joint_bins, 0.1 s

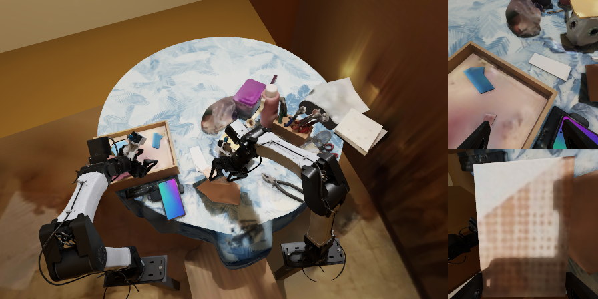R joints 34 105 82 -55 -39 24, 258 -8 130, -21 62 -76, 17 -74 -65, 84. L joints 8 80 53 -24 39 37, 361 255 156, 57 -55 -61, -69 -72 0, 74. Camera -139 -7 942, 54 -3 -84, -9 -100 -2

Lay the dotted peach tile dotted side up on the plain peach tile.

132 122 118 136 139 122 118 128 128 128 128 128 128 198
